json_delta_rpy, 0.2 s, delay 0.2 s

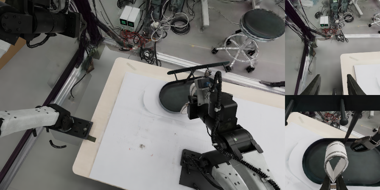R 222 -183 127, 67 39 -64, 48 -88 -4, 10. L 301 262 315, 71 -2 -70, -6 -100 -3, 44. Camera -32 -50 704, 35 9 -93, 26 -96 0

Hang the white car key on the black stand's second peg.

{"right": {"position": {"x": -0.5, "y": -0.3, "z": 0.0}, "rotation": {"roll": 0.1, "pitch": 0.2, "yaw": 0.1}, "grip": 0.00}, "left": {"grip": 0.47}}
